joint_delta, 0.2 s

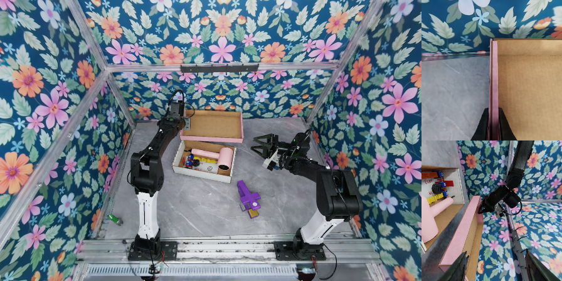R joints 0 99 52 55 -77 -85, 386 -138 237, 21 98 0, -1 0 100, 67. L joints -11 124 112 -31 -6 -5, 591 216 163, 71 -2 -70, -5 -100 -2, 11. Camera -107 50 910, 61 1 -79, 0 -100 -2

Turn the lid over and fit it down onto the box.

R500500500500500500501 L519389412497542530489
